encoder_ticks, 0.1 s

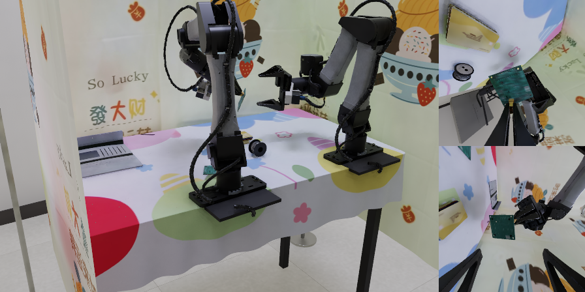R joints 1 82 17 60 -73 -100, 258 -65 170, 27 96 -2, -9 5 100, 93. L joints -15 100 81 -73 52 -47, 265 21 175, -22 -75 -62, 60 -61 52, 7. Camera -823 785 523, 78 -50 -37, -54 -84 0
2060,2975,2238,2729,1214,908,93,1873,3183,2973,1217,2635,1515,7

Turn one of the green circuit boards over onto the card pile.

2061,2973,2244,2725,1211,905,93,1886,3203,2983,1192,2746,1469,0
